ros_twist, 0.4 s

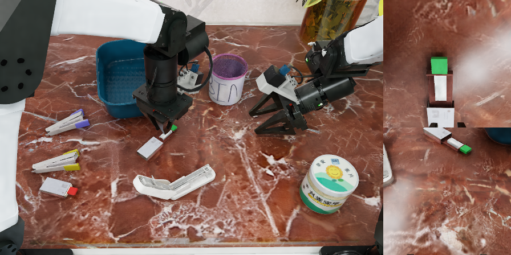R 300 -136 49, -9 84 -53, 100 9 -1, 50. L 280 67 52, -2 2 -100, -63 -78 0, 15. Camera -164 24 571, 65 -2 -76, -1 -100 2

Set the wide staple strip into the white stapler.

right_twist: {linear: {x: 0.000, y: 0.000, z: 0.000}, angular: {x: 0.00, y: 0.00, z: 0.00}}
right_gripper: {position: 0.049}
left_twist: {linear: {x: 0.028, y: -0.004, z: -0.041}, angular: {x: 0.00, y: 0.02, z: -0.03}}
left_gripper: {position: 0.015}
